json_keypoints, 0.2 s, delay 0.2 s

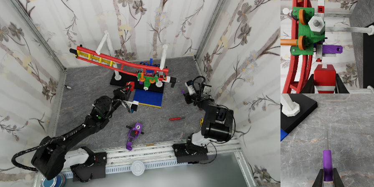R 351 -358 65, 69 24 -69, 33 -95 0, 15. L 310 25 277, 71 -70 -4, -4 2 -100, 32. Camera -129 -4 961, 50 -3 -86, -10 -99 -2
{"right": {"points": [268.8, -386.4, 146.9, 345.7, -341.2, 64.7, 357.0, -374.2, 64.6]}, "left": {"points": [224.0, 108.8, 282.3, 308.7, 25.4, 251.3, 310.8, 24.4, 303.3]}}

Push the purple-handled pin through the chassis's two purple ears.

{"right": {"points": [269.0, -386.4, 147.0, 347.8, -347.6, 64.6, 354.8, -367.7, 64.6]}, "left": {"points": [237.4, 102.1, 289.5, 317.9, 12.6, 273.3, 316.9, 12.6, 309.8]}}
